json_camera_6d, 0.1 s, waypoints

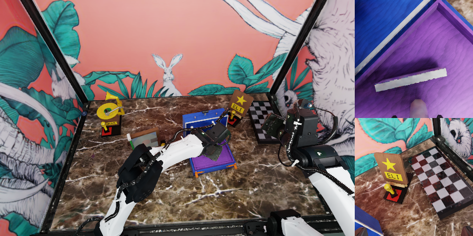R 368 14 676, 23 -35 91, 90 43 -7, 77. L 151 151 850, 25 26 93, 84 42 -34, 34. Camera 827, -1 -63 -78
{"right": {"position": [0.368, 0.014, 0.676], "rotation": [0.362, -0.833, -0.418, 0.903, 0.425, -0.065], "gripper": 0.077}, "left": {"position": [0.151, 0.151, 0.850], "rotation": [0.476, -0.871, 0.119, 0.844, 0.415, -0.339], "gripper": 0.034}}

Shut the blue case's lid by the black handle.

{"right": {"position": [0.357, 0.012, 0.681], "rotation": [0.359, -0.834, -0.418, 0.905, 0.422, -0.064], "gripper": 0.078}, "left": {"position": [0.151, 0.129, 0.813], "rotation": [0.472, -0.876, 0.102, 0.842, 0.413, -0.348], "gripper": 0.034}}
